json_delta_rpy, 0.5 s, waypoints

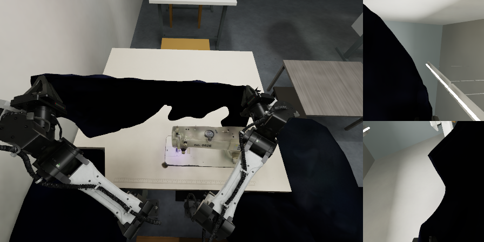R 349 -271 478, 98 17 -4, -10 34 -94, 9. L 246 336 604, 95 23 20, -22 7 97, 8. Camera -83 -32 953, 52 0 -85, 2 -100 2

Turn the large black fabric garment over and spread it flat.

{"right": {"position": {"x": 85.1, "y": -5.3, "z": -35.3}, "rotation": {"roll": -0.5, "pitch": 0.6, "yaw": 7.0}, "grip": 0.00}, "left": {"position": {"x": 11.0, "y": -20.1, "z": -38.0}, "rotation": {"roll": -0.4, "pitch": 0.6, "yaw": 7.2}, "grip": 0.00}}
